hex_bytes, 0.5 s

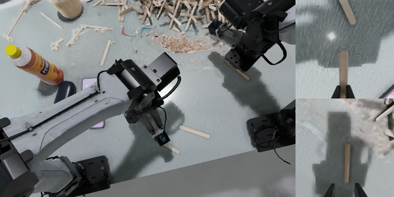R 186 642 233, 0 100 0, 70 0 72, 27. L -87 644 102, -5 100 -4, -86 -7 -51, 8. Camera 707, -11 97 20, 99 11 0

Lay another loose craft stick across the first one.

800800800800800800B2490F7DD83A8137F6980F54
